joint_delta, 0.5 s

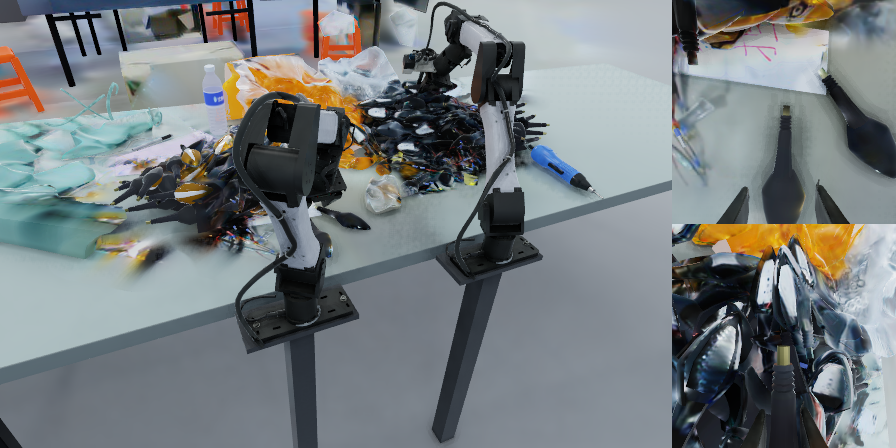R joints -19 129 131 -59 -24 -91, 544 -346 199, 60 24 -76, 80 -26 55, 20. L joints -36 70 45 -47 -14 -34, 227 115 94, 39 2 -92, 1 -100 -2, 42. Camera -594 414 678, 74 -32 -59, -39 -92 1

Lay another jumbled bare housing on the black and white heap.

R499483425550497500480 L500500500500500500501
